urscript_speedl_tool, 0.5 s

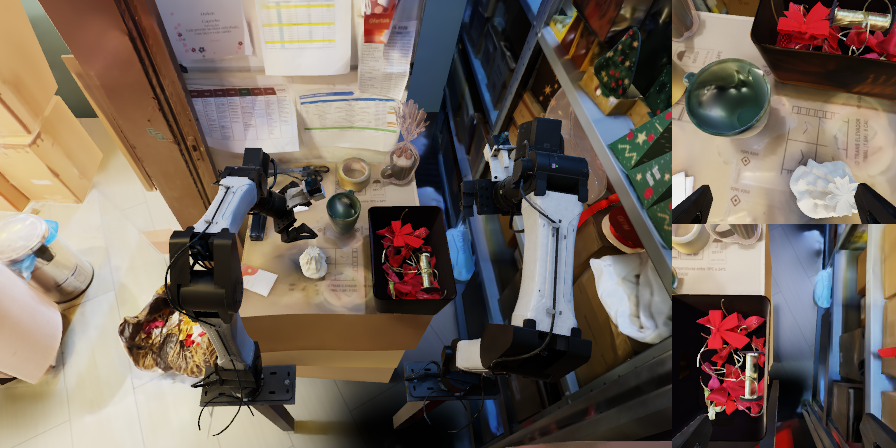R 307 612 457, 0 89 46, 100 -1 2, 95. L -65 765 522, 69 72 14, 18 2 -98, 94. Camera 921, 0 83 55, 100 0 0

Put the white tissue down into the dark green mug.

speedl(in_tool([0.000, 0.000, 0.000, 0.00, 0.00, 0.00]), a=5) # right
rq_move(0) # right
speedl(in_tool([-0.018, 0.054, -0.021, 0.13, -0.27, -0.07]), a=5) # left
rq_move(1) # left
